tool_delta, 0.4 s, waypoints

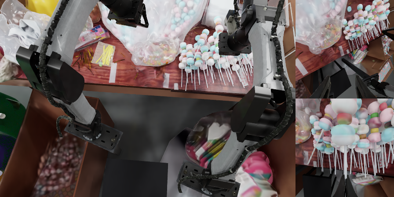R 271 648 414, -8 97 24, 100 8 1, 3. L -24 536 443, 49 87 9, 82 -42 -38, 41. Camera 814, 0 94 34, 100 0 0

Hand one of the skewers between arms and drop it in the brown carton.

R501460478523513516498 L519547537473493492499
